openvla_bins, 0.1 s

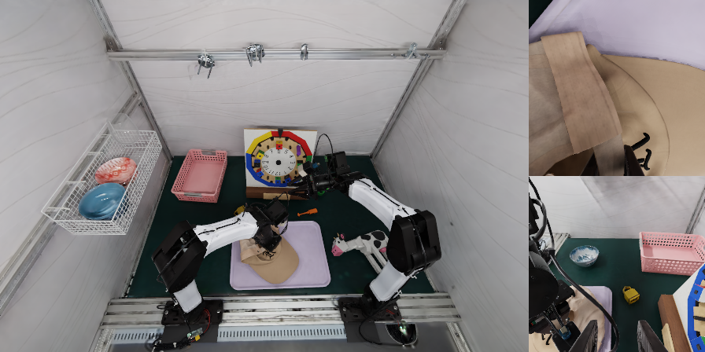R 97 45 784, -97 18 18, -3 -77 64, 34. L 20 264 841, 18 55 82, 75 47 -47, 14. Camera 881, 0 -64 -77

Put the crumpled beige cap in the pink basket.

128 128 128 128 128 128 99 125 126 123 126 126 130 0
